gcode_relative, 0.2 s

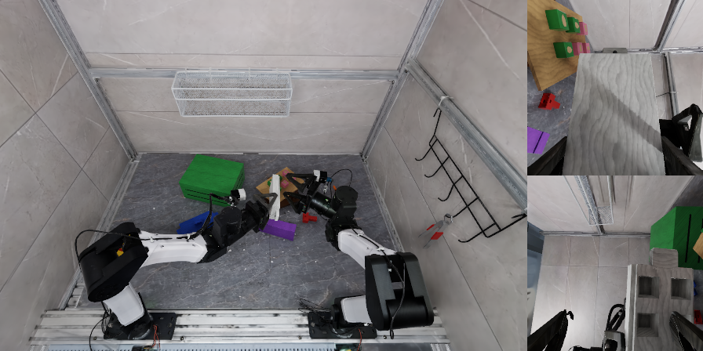R 351 -147 253, 57 82 4, 3 2 -100, 92. L 312 -91 206, 68 -73 -11, 3 -12 99, 78. Camera -138 -54 877, 65 -1 -76, -1 -100 1

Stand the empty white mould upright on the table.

T1 G91 G1 X4.4 Y6.3 Z0.1 A0.0 B0.0 C0.0 S92.0
T2 G91 G1 X0.0 Y1.1 Z8.2 A-0.9 B-0.7 C0.2 S71.1
